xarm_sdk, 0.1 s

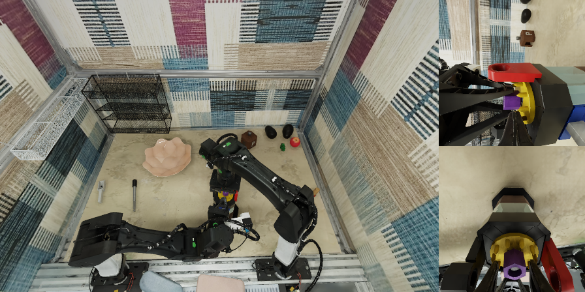R 228 -96 197, 0 0 -100, -24 -97 0, 34. L 196 -87 186, 95 -25 -17, -18 -1 -98, 0. Camera -132 -73 893, 64 -1 -77, -3 -100 -1
right.set_servo_cartesian([228.1, -96.4, 196.9, -179.9, 0.1, -13.7])
right.set_gripper_position(310)
left.set_servo_cartesian([195.5, -86.6, 186.5, -99.9, -3.0, -104.4])
left.set_gripper_position(0)

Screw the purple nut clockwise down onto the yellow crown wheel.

right.set_servo_cartesian([228.2, -96.1, 196.9, -179.9, 0.1, -13.5])
right.set_gripper_position(309)
left.set_servo_cartesian([195.5, -86.5, 180.7, -100.7, -1.6, -104.7])
